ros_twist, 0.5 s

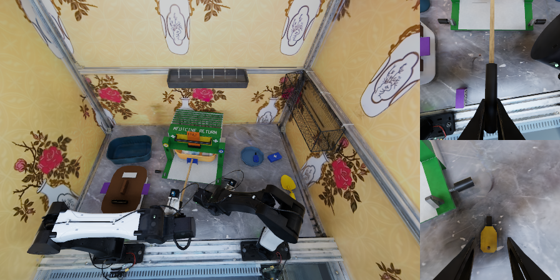R 208 -155 34, 48 -31 -82, -54 -84 0, 51. L 99 59 150, 50 -9 -86, -16 -99 0, 18. Camera -130 -64 895, 64 -2 -77, -2 -100 1

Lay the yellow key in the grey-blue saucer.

right_twist: {linear: {x: 0.001, y: 0.000, z: -0.011}, angular: {x: 0.00, y: 0.00, z: 0.00}}
right_gripper: {position: 0.052}
left_twist: {linear: {x: 0.000, y: 0.000, z: 0.000}, angular: {x: 0.00, y: 0.00, z: 0.00}}
left_gripper: {position: 0.000}
